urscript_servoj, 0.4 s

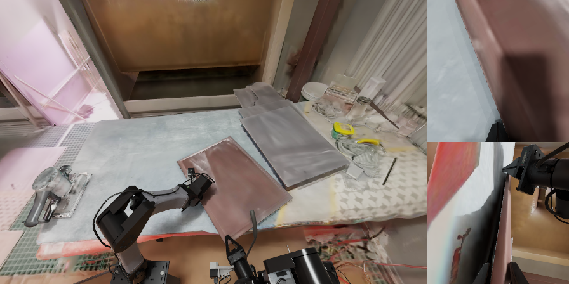R joints 100 116 19 70 72 -68, 106 -22 41, 89 42 -15, 10 13 99, 19. L joints -41 104 53 -18 -33 -40, 337 157 14, 59 22 -78, 14 -98 -17, 0. Camera -54 19 825, 66 2 -75, 1 -100 -2
servoj([1.7513, 2.0285, 0.3378, 1.2279, 1.2644, -1.1918]) # right
rq_move(203) # right
servoj([-0.7103, 1.8122, 0.9261, -0.3078, -0.5689, -0.6947]) # left
rq_move(255) # left

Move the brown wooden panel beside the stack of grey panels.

servoj([1.8182, 1.9890, 0.2639, 1.3181, 1.2707, -1.1988]) # right
rq_move(217) # right
servoj([-0.7852, 1.8989, 1.0454, -0.2099, -0.5200, -0.6659]) # left
